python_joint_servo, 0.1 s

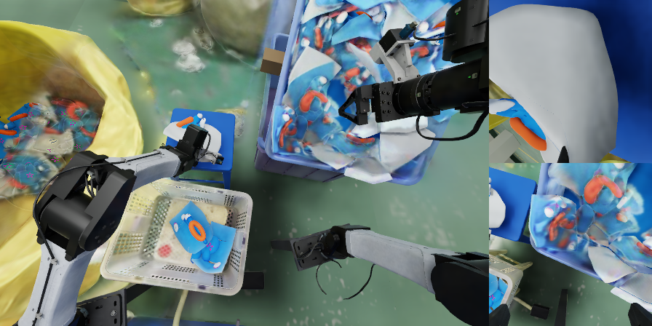R joints -12 77 97 -83 -6 -11, 277 -373 885, 46 1 -89, 1 -100 -1, 95. L joints -41 146 91 -2 -16 85, 453 -1 493, 59 -14 -79, -67 47 -58, 4. Camera 92 -23 1194, 34 -20 -92, -25 -96 12
right.servo_j([-0.208, 1.340, 1.685, -1.447, -0.103, -0.194])
right.gripper.move(0.095)
left.servo_j([-0.719, 2.540, 1.591, -0.031, -0.287, 1.476])
left.gripper.move(0.004)

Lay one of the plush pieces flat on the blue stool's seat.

left.servo_j([-0.713, 2.647, 1.626, 0.067, -0.244, 1.575])
left.gripper.move(0.000)
